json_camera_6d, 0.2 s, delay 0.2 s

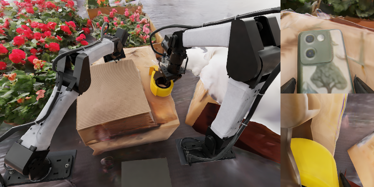R 149 -57 665, -4 59 81, 94 -25 23, 30. L -177 -233 814, -33 -7 94, 90 -33 29, 83. Camera 790, 5 -58 -82
{"right": {"position": [0.149, -0.057, 0.665], "rotation": [-0.337, -0.767, 0.546, 0.941, -0.250, 0.229], "gripper": 0.030}, "left": {"position": [-0.177, -0.233, 0.814], "rotation": [-0.288, -0.942, -0.171, 0.900, -0.327, 0.287], "gripper": 0.083}}

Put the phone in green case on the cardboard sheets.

{"right": {"position": [0.139, -0.112, 0.611], "rotation": [-0.334, -0.820, 0.465, 0.940, -0.251, 0.234], "gripper": 0.000}, "left": {"position": [-0.174, -0.255, 0.781], "rotation": [-0.289, -0.939, -0.186, 0.904, -0.331, 0.269], "gripper": 0.043}}
